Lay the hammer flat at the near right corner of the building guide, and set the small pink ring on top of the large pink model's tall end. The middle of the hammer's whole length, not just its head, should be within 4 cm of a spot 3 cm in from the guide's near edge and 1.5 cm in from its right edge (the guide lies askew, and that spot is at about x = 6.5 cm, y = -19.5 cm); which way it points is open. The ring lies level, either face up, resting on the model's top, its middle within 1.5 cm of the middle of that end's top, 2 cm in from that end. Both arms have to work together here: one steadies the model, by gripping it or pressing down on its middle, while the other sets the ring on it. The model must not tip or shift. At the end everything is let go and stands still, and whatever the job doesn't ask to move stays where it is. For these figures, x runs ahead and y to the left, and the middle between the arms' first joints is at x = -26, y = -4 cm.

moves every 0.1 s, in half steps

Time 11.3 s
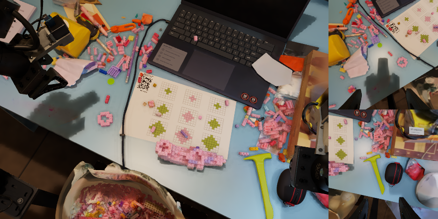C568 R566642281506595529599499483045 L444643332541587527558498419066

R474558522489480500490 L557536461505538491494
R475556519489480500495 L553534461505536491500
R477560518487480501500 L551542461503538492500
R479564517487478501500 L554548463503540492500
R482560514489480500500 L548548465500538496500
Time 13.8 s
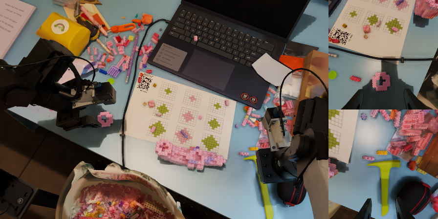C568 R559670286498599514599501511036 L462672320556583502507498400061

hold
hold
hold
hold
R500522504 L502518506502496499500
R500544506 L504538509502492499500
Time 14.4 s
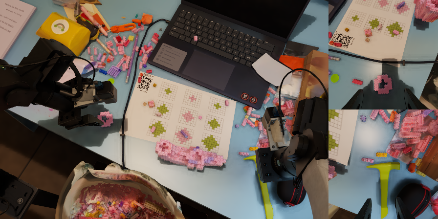C568 R559672287498599515599500511036 L464672321559581504506500400061

R501564502 L496558502497490503500
R500570496494502502500 L490566496494488507500
R500552496 L490552496494490507500
R500536496 L491540495496492506500
R501522502 L495530498498494505500
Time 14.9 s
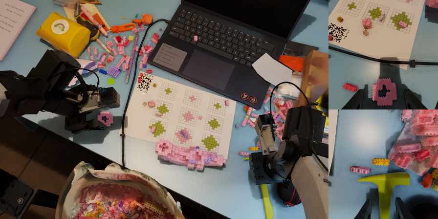C568 R559683287497599513599501511036 L464681321559581505509499400061

R502520504 L497528497498496505500
R502514499 L496522495498496505500
R501506497 L494514496498496505500
R501500497500502500495 L494508496498496505495
R500500500500502500495 L496508495498496505495
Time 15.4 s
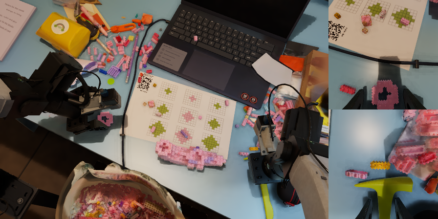C568 R559685288497599513599501511033 L464683322558581505510499400057

R502500499500502500490 L496508495500496504490
R502500499502502499490 L494508496500496504490
R500500500500502500490 L495506498500496504490
R500498500500502500490 L497504499499498503490
R503498501500502500490 L499502498499500503490
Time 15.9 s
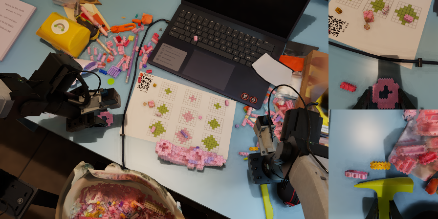C568 R559686288498599513599501511014 L463684322557582506512499401039

R503498501500502500492 L500500496500500500490
R501498502500502500494 L501500497500500500490
R501498502500502500495 L498500496500502500490
R501498502500502500495 L499500498500502500495
R501498502500502500495 L499500498500502500495
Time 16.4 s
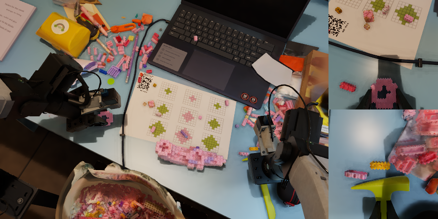C568 R559686288498599513599501511009 L463684322557582506513498401035

R501488502500500500505 L499490498500502500495
R501476502 L499480498500502500505
R502458504 L502460499
R505442511506500500500 L506442504
R507430521512500497500 L514428514506500493500
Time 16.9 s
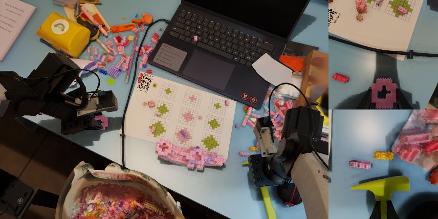C568 R558683285496600507599504510009 L460682319552585502513494401035

R508422525516500496500 L522418521511500489500
R507438523516500496500 L523432523511500489500
R507458521514500496500 L519452520511500489500
R506472515510500498500 L516466517508500492500
R505474513510500498500 L515468515508500492500
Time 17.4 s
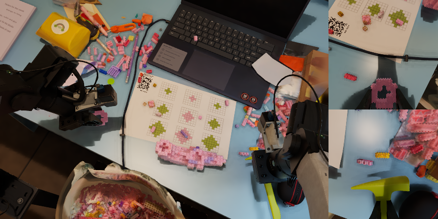C568 R559678286496599510599503510009 L461677320553584503512495401035

R506474515510500498500 L515468515508500492500
R506474515510500498500 L516468517508500492500
R505476513507500497500 L512472514508500492500
R503484507 L508484508505500496500
R502492504 L502494504
